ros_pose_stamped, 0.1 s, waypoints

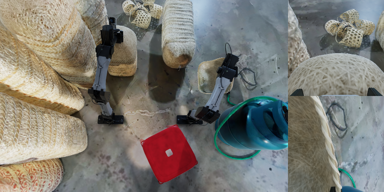R 246 -521 320, 26 -68 -68, -23 -73 64, 2. L 498 231 416, 90 -9 -42, -12 -99 -3, 73. Camera -218 49 1237, 32 0 -95, 0 -100 0
right_pose: {position: {x: 0.2465, y: -0.5208, z: 0.3201}, orientation: {x: 0.915, y: -0.059, z: 0.167, w: 0.362}}
right_gripper: {position: 0.0023}
left_pose: {position: {x: 0.4983, y: 0.2308, z: 0.4161}, orientation: {x: 0.841, y: -0.060, z: 0.538, w: 0.018}}
left_gripper: {position: 0.0731}

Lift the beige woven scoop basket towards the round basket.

right_pose: {position: {x: 0.2665, y: -0.4908, z: 0.3701}, orientation: {x: 0.892, y: 0.011, z: 0.265, w: 0.365}}
right_gripper: {position: 0.0000}
left_pose: {position: {x: 0.4988, y: 0.2302, z: 0.4151}, orientation: {x: 0.839, y: -0.057, z: 0.540, w: 0.018}}
left_gripper: {position: 0.0737}
